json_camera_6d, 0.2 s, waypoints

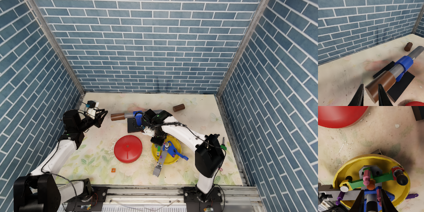R 2 206 824, -3 60 80, 41 -72 56, 24. L -315 33 821, 49 -47 73, 86 39 -32, 20. Camera 899, 2 -62 -78
{"right": {"position": [0.002, 0.206, 0.824], "rotation": [-0.913, -0.341, 0.225, 0.407, -0.720, 0.562], "gripper": 0.024}, "left": {"position": [-0.315, 0.033, 0.821], "rotation": [0.140, -0.788, -0.600, 0.863, 0.394, -0.317], "gripper": 0.020}}

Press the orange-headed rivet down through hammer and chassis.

{"right": {"position": [0.003, 0.210, 0.825], "rotation": [-0.913, -0.335, 0.232, 0.407, -0.718, 0.565], "gripper": 0.023}, "left": {"position": [-0.315, 0.033, 0.821], "rotation": [0.139, -0.789, -0.599, 0.863, 0.394, -0.318], "gripper": 0.022}}
